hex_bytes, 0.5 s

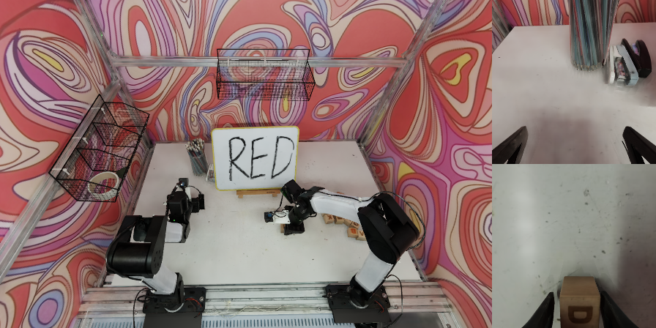R 160 862 379, -25 97 -1, -1 1 100, 46. L -243 819 509, -8 46 88, 100 5 7, 94. Camera 882, 0 77 64, 100 0 0

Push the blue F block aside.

83D81358980B7F88067C6800800800800800800000
